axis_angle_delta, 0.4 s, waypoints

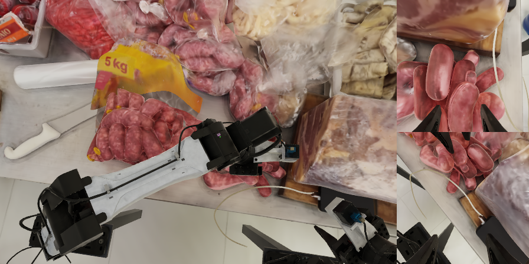R 140 -296 167, 39 44 -81, 76 -65 1, 60. L 262 -142 104, 3 -51 -86, -100 -6 0, 49. Camera 155 -7 777, 22 3 -98, 14 -99 1

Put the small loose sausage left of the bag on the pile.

right rotation: 0.58 0.76 0.30 0.1; gripper: 6.0
left position: -0.3 3.2 3.7; rotation: 0.37 0.18 0.91 8.1; gripper: 5.0
